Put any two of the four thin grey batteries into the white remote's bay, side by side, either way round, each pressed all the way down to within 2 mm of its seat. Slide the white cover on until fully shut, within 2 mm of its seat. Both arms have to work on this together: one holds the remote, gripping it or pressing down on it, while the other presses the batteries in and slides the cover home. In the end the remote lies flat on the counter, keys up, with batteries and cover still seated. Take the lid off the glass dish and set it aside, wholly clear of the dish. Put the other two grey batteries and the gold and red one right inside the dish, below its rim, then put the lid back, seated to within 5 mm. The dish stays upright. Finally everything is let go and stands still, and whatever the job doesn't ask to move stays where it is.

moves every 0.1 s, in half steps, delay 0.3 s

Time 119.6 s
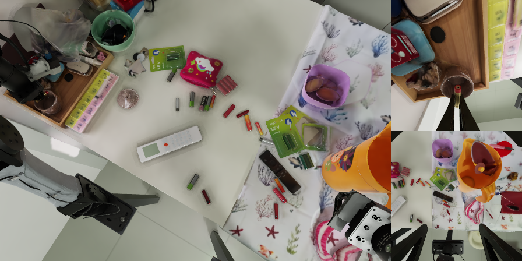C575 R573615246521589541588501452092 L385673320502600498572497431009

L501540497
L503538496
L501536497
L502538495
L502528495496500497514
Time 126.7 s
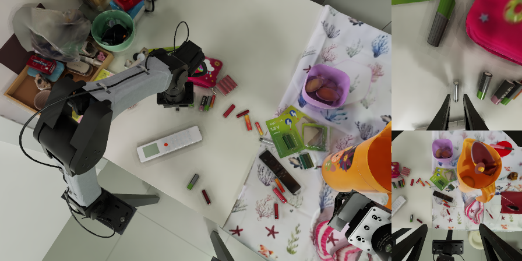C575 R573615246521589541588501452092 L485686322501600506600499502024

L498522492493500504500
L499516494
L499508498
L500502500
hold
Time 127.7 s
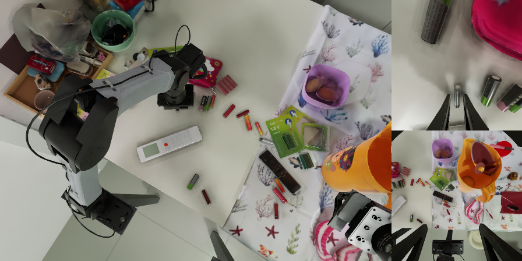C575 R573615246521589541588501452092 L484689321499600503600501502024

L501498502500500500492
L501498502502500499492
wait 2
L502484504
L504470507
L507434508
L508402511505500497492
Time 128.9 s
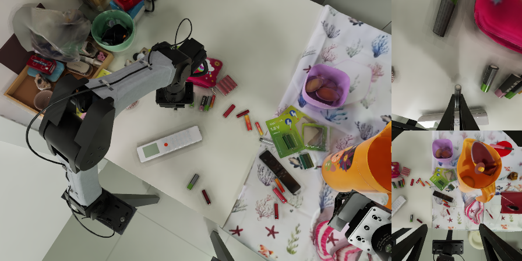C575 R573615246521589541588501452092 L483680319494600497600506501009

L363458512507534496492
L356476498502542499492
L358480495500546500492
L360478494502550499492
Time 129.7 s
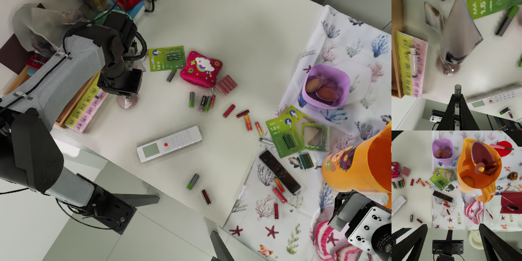C575 R573615246521589541588501452092 L448667322498600499598502482009

L365482489501554497492
L365480494504554498492
L366478504507554496492
L364480510507554496492
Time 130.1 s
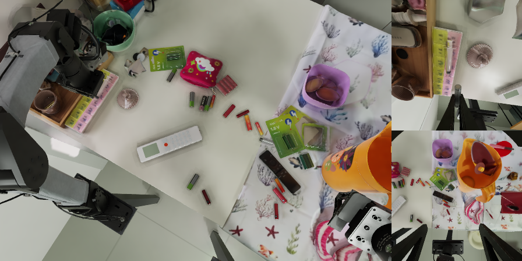C575 R573615246521589541588501452092 L420666320499600496593499463009

L365488507505554497492
L364492505505554497492
L405530506505546497492
L444568505505534497492
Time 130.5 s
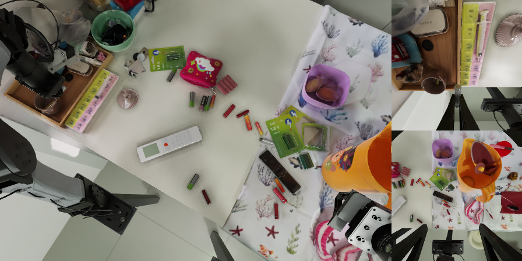C575 R573615246521589541588501452092 L397664320501600497585498447009

L483558502504524498492
L504536491497516495492
L502510495501508497492
L500502500
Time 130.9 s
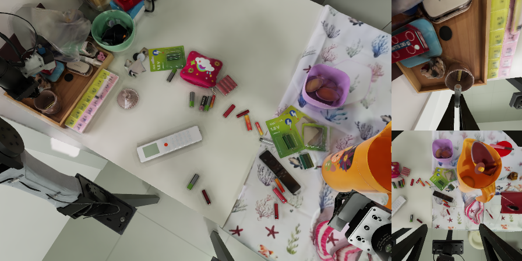C575 R573615246521589541588501452092 L384671320501600499575498434009

hold
hold
hold
hold
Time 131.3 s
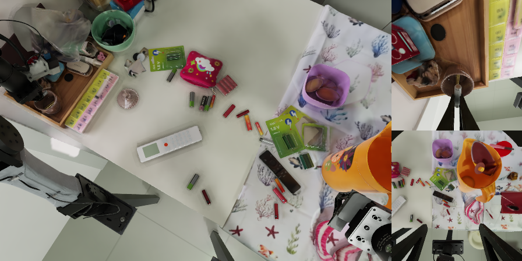C575 R573615246521589541588501452092 L384672320501600498573498432009

hold
hold
hold
hold
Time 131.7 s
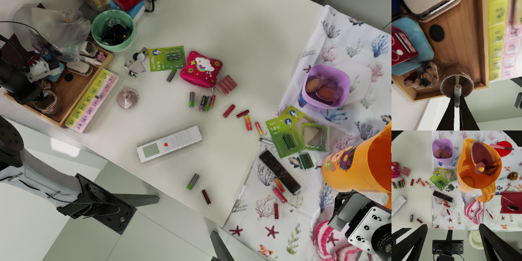C575 R573615246521589541588501452092 L385673320502600498572497431009

L500516500
L502536499
L503540496
L504536495
L504532498
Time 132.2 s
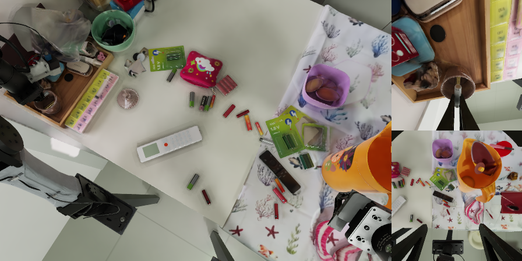C575 R573615246521589541588501452092 L384675320502600500572499431009

L503536496
L503530496496500497514
L504522495494500497508
L503514496494500497505
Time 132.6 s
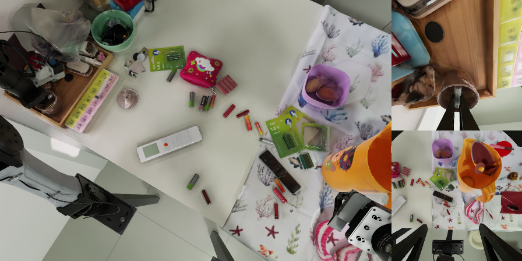C575 R573615246521589541588501452092 L384679320501600501572500431009

L502512499
L502510499
L502508499
L501504502
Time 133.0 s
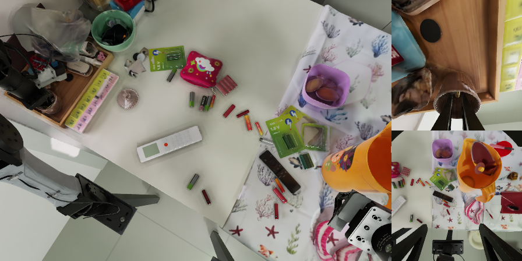C575 R573615246521589541588501452092 L385681320501600500572499431017

hold
L497498504
L498496505
L498496505
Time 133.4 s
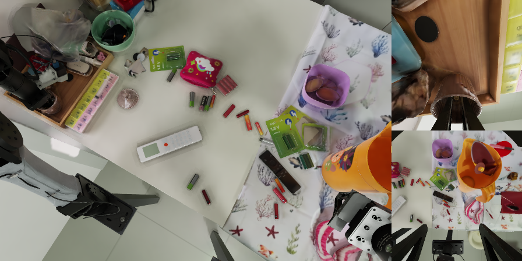C575 R573615246521589541588501452092 L385682319502600499572497431017

L497478506
L496460509
L500420509
L509390504
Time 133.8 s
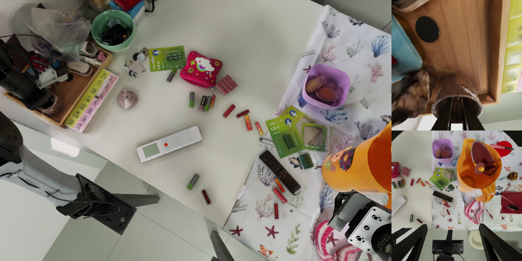C575 R573615246521589541588501452092 L385682319503600498572496431017

L553408497509510504500
L593434495517518507500
L633462485515526506500
L645486474510526501500
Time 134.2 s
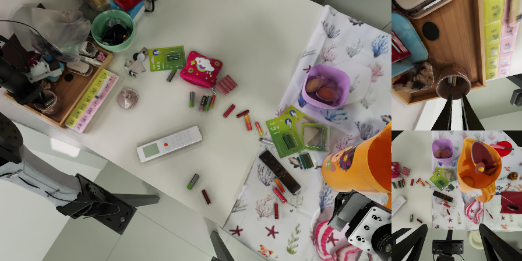C575 R573615246521589541588501452092 L386670319504600495572494430017

L643498470509522500500
L640500470508520498500
L640498470508520498500
L639498471509518500500
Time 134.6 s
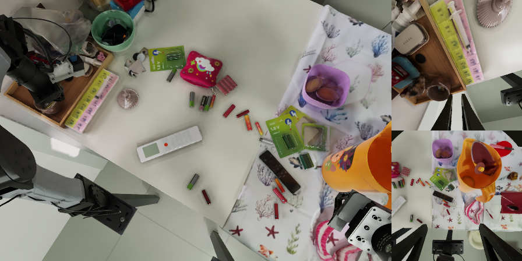C575 R573615246521589541588501452092 L409666317502600500558499418017

L638500469508518498504
L636500470508516498500
L633502469508516498500
L633502469507514496500
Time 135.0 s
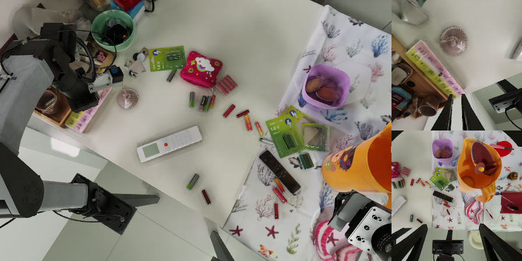C575 R573615246521589541588501452092 L433665313502600503542502409018

L631502468507514496500
L629502469507514496500
L632504474505514497500
L633502481507516496500
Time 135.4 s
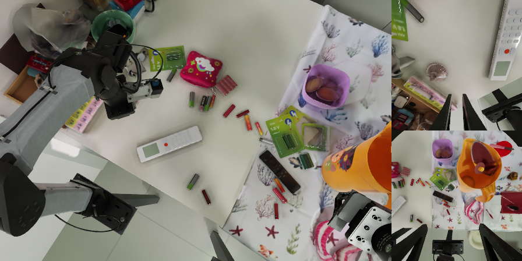C575 R573615246521589541588501452092 L458666309505600506528504404020

L634500487509516495500
L633498485509516495500
L636498486507518496500
L636500486507518496500
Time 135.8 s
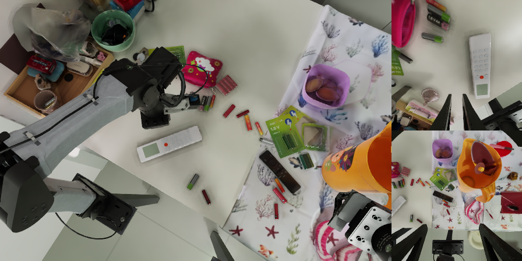C575 R573615246521589541588501452092 L478667304507600506515505401020

L637500485508520493500
L636500483506520494500
L636498483505522493500
L636500483505522493500
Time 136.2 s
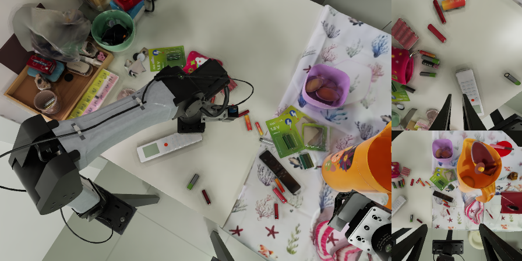C575 R573615246521589541588501452092 L504668300511599506499506400020

L634500480503524494500
L637502476503524494500
L639504475501526493500
L640506472501528493500
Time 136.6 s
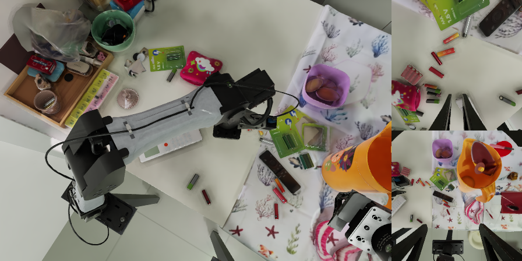C575 R573615246521589541588501452092 L528668298516599506486509401020

L602542479501522493500
L565576485502516495500
L524564489500510500500
L500542491498506505500
